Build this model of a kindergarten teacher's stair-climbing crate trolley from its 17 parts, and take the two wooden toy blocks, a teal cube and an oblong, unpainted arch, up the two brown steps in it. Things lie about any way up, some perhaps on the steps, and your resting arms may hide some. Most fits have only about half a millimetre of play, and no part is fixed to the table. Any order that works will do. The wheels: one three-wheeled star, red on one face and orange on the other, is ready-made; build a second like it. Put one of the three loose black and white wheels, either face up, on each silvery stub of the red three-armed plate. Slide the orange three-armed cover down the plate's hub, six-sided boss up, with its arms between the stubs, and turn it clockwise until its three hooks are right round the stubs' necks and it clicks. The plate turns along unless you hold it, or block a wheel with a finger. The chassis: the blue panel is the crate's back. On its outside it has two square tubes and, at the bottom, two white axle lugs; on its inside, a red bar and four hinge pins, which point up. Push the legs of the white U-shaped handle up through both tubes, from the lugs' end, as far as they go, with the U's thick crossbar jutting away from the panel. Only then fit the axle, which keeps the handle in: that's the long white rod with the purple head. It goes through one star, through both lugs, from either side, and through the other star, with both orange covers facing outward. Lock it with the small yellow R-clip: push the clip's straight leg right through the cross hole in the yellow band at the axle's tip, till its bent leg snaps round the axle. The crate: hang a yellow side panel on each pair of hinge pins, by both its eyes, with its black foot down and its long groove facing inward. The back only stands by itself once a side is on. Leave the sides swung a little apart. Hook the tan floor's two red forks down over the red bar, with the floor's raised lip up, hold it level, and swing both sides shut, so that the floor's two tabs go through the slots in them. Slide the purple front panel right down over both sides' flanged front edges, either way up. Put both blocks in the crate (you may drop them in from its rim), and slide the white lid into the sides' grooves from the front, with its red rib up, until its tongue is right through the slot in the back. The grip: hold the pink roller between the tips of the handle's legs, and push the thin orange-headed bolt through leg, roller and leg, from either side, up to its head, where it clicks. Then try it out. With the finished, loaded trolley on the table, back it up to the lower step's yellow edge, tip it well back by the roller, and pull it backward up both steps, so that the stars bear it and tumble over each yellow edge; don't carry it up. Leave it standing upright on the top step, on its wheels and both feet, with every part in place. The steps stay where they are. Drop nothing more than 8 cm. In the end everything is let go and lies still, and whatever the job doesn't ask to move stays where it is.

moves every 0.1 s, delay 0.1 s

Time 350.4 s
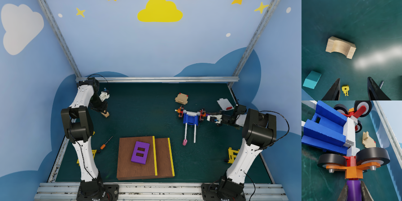C551 R585716394428541555513429570020 L416704390504600502595497468041

L474507449478500509500
L474508446477500508500
L475506450479499508500
L480507457482500507500
L485509462485501505500
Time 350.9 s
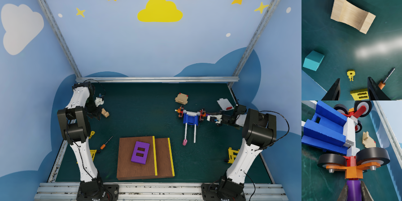C551 R585716394428541555513429570020 L408707380497599489596500471041

L489510465486501504500
L490509470488501503500
L490508475489501503500
L491507477490501503500
L492506477490501503500
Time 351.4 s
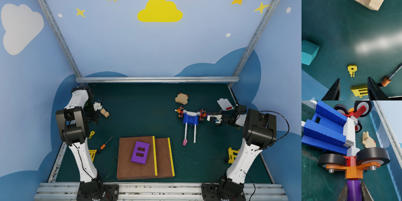C551 R585716394428541555513429570020 L406710374495598483596500471041

L492506477490501503500
L492506477490501503500
L493504479490501503500
L494502480491501502500
L495501482491501502500
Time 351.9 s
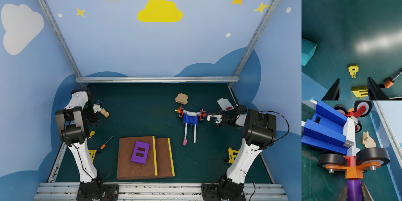C551 R585716394428541555513429570020 L405712373494598482596501471041

L496501481491501502500
L496500481491501502500
L496500481490501502500
L497500482491501501500
L498500485492501500500
